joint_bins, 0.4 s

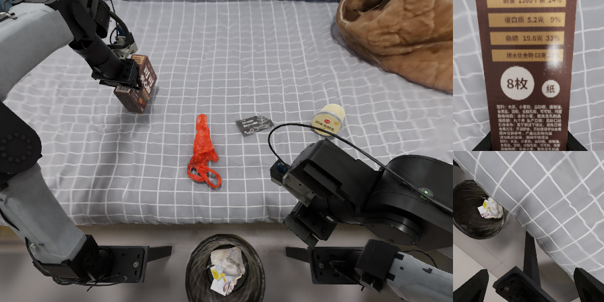R joints 51 63 49 -68 1 2, 120 -166 668, 10 10 -99, 75 -66 1, 92. L joints -2 122 110 -63 2 7, 470 287 668, 24 -4 -97, -17 -99 0, 49. Camera 57 -3 1113, 41 1 -91, 0 -100 -1

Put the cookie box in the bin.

128 128 128 128 128 128 254 125 85 76 134 136 155 130
